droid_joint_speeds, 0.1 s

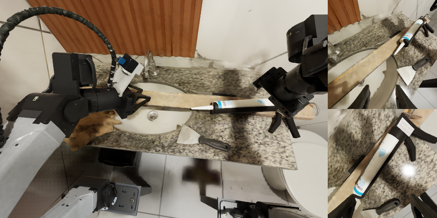R joints 3 85 76 -64 8 50, 321 -239 181, 29 -12 -95, -73 -67 -14, 80. L joints 1 62 48 -35 38 26, 283 129 206, 53 -61 -59, -68 -72 13, 39. Camera 56 13 584, 44 11 -89, 13 -99 -6

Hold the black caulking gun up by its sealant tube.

[0.09, 0.49, 0.00, 0.20, 0.03, 1.04, 0.15, -0.31, 0.64, -0.43, 1.47, 0.58, 0.18, 0.60]
